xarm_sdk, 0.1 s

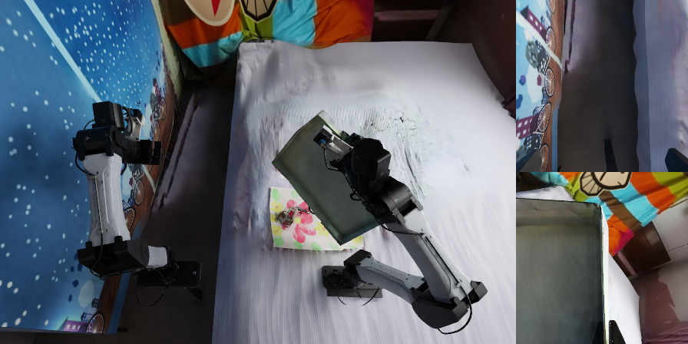R 287 -219 401, 97 4 -25, 23 -53 81, 5. L 275 351 311, 49 -1 -87, -1 -100 0, 95. Camera -196 5 981, 53 1 -85, 2 -100 0
right.set_servo_cartesian([286.5, -219.1, 400.8, 107.0, -31.8, 83.4])
right.set_gripper_position(47)
left.set_servo_cartesian([275.4, 351.3, 310.5, 179.9, -29.1, -0.4])
left.set_gripper_position(850)

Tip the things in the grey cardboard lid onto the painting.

right.set_servo_cartesian([288.9, -222.2, 404.8, 106.6, -32.3, 82.4])
right.set_gripper_position(0)
